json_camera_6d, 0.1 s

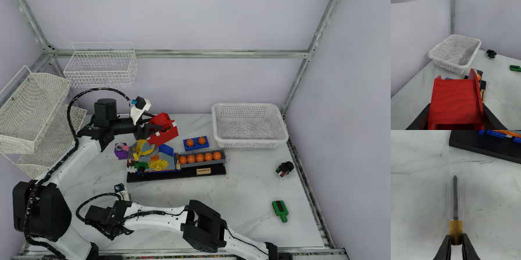R -252 318 828, -11 16 98, 94 -30 15, 14. L -149 -28 805, 85 -11 52, 45 67 -59, 56. Camera 891, 1 -65 -76
{"right": {"position": [-0.252, 0.318, 0.828], "rotation": [-0.314, -0.942, 0.115, 0.943, -0.295, 0.153], "gripper": 0.014}, "left": {"position": [-0.149, -0.028, 0.805], "rotation": [0.278, -0.736, -0.618, 0.452, 0.668, -0.592], "gripper": 0.056}}

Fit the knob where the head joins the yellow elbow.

{"right": {"position": [-0.205, 0.261, 0.783], "rotation": [-0.244, -0.957, 0.159, 0.943, -0.196, 0.271], "gripper": 0.000}, "left": {"position": [-0.149, -0.028, 0.805], "rotation": [0.277, -0.736, -0.618, 0.452, 0.667, -0.592], "gripper": 0.014}}
